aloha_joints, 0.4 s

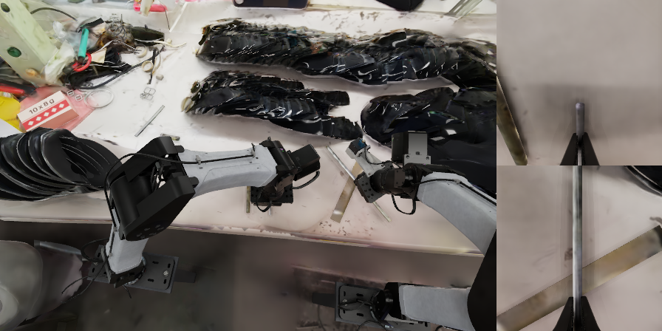R joints 3 88 43 -26 -13 -35, 302 -246 31, 30 24 -92, 64 -77 1, 9. L joints -55 119 82 -52 1 -62, 221 -14 13, 0 -1 -100, 13 -99 1, 6. Camera -1 3 733, 40 7 -91, 15 -99 -1
[-0.957, 2.083, 1.436, -0.913, 0.010, -1.087, 0.06, 0.056, 1.538, 0.743, -0.446, -0.224, -0.606, 0.09]

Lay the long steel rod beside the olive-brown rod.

[-0.957, 2.077, 1.438, -0.922, 0.007, -1.086, 0.20, 0.055, 1.520, 0.761, -0.485, -0.229, -0.605, 0.00]
